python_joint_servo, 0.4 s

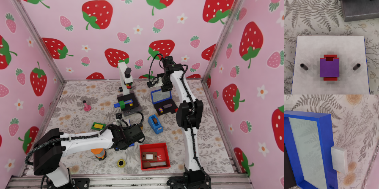R joints 10 135 140 -70 -5 -96, 538 -202 163, 40 16 -90, 87 24 43, 71. L joints -65 100 68 -46 -43 -72, 249 43 108, 69 14 -71, 21 -98 0, 42. Camera -141 -67 884, 64 -1 -77, -2 -100 -1
right.servo_j([0.168, 2.359, 2.440, -1.216, -0.091, -1.673])
right.gripper.move(0.071)
left.servo_j([-1.134, 1.738, 1.182, -0.802, -0.753, -1.253])
left.gripper.move(0.042)

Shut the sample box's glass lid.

right.servo_j([0.182, 2.479, 2.619, -1.343, -0.065, -1.751])
right.gripper.move(0.072)
